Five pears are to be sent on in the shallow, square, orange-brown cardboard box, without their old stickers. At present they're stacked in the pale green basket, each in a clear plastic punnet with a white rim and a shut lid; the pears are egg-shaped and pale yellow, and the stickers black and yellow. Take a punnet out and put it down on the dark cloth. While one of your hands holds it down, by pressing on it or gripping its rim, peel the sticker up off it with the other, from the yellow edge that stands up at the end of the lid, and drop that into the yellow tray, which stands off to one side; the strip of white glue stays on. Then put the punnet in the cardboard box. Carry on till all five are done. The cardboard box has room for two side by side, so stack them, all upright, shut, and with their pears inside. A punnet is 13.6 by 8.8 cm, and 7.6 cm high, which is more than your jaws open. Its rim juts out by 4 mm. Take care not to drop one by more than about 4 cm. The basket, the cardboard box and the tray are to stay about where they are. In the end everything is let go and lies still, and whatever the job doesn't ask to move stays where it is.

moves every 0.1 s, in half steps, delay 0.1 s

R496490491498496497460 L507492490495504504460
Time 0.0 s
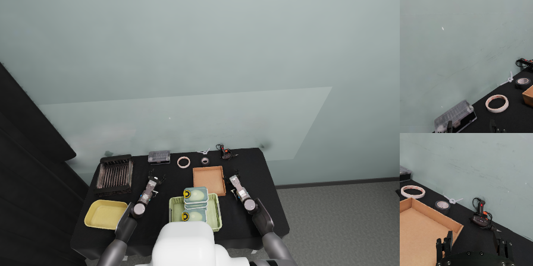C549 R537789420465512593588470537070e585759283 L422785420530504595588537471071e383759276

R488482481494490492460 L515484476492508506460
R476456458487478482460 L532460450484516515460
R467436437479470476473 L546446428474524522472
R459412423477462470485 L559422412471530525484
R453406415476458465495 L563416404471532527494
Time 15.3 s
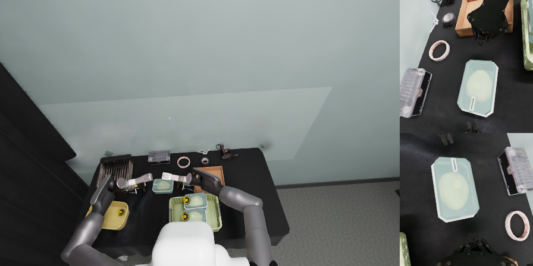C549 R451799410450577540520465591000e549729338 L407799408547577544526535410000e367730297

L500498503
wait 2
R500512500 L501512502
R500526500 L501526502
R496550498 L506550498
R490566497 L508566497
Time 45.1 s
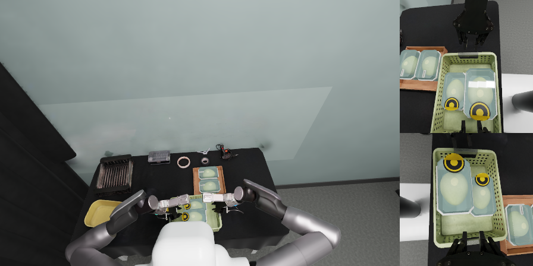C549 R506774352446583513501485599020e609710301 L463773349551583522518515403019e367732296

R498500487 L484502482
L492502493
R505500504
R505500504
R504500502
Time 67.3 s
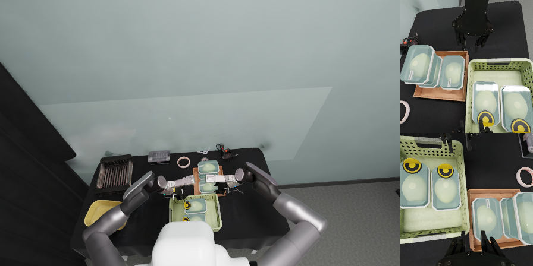C549 R509776377446583516502483598025e602713311 L467776373551583524518517403026e377733308

R476520380492496499500 L457518377492504499500
R478534389493496498500 L458534386493502500500
R488566421493498498500 L470564417494500502500
R494588449 L479586446
R503576475 L488574471
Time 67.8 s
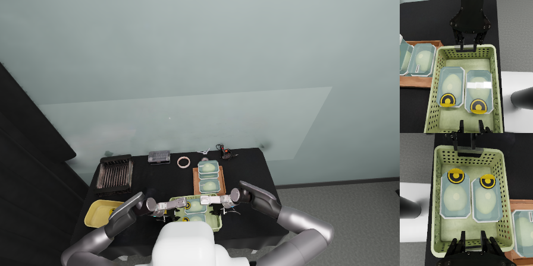C549 R503784355446583511498486599025e606714305 L460784351552583520516514402026e366733291

R505554486 L494554482494500502500e496500488
R506528501 L495528496e497496500
R507514502 L494512499
R507506502 L494502502
R507506502 L496502501
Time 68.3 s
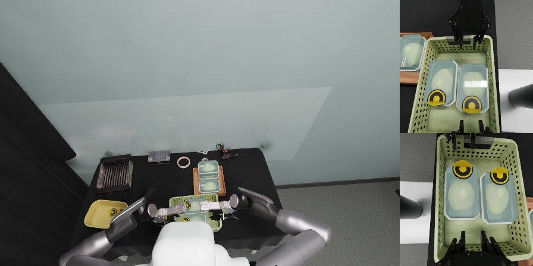C549 R503792352446584509498488599025e606717304 L460793348551584518515512402026e365734287

R508506504 L496502501
R508506504 L496502501
R507506502 L496502501
R504504502
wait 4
R499512498 L500512500
R499524498 L500524500
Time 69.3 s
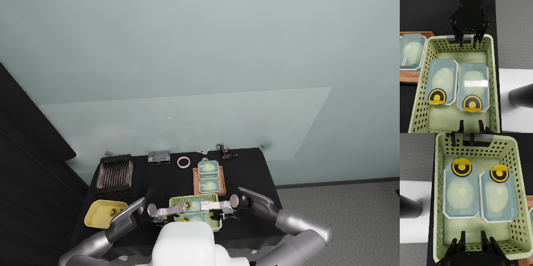C549 R504793353447584510499488599025e605718304 L459793349551584519516512402026e365734287

R496546495 L500548500499504498500
R494564495498502501500 L502566499
R488568491 L503570498
R486562491 L512562496498502501500
R478542494 L520542497
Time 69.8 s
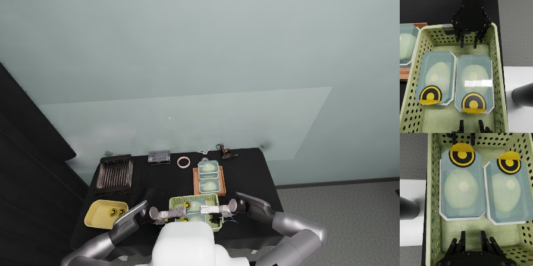C549 R503806353447584511500488599025e603722306 L459806350551584518514512402026e366737286

R472526493 L528526497
R472510496 L529512498
R476504495 L526504498
R483484498 L517484499
R488466497 L513464500
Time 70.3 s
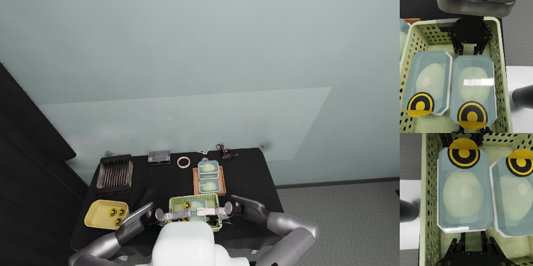C549 R499811352448585510501489599025e600726309 L463811349550585517515511402026e369741289

R488452497 L512454499
R487450500 L513452500
R489466498 L513468500
R489482498 L511482502
R488490497 L510490497
